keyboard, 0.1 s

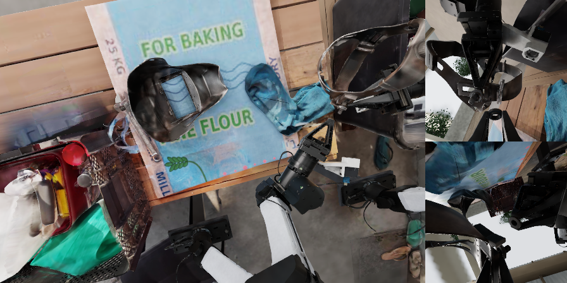R 376 439 9, -91 30 -30, 18 -35 -92, 10. L 345 470 -46, 48 -6 88, 42 89 -16, 17. Camera 623, 10 98 -18, 99 -10 0

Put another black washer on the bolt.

R> x10 L> r1 x3
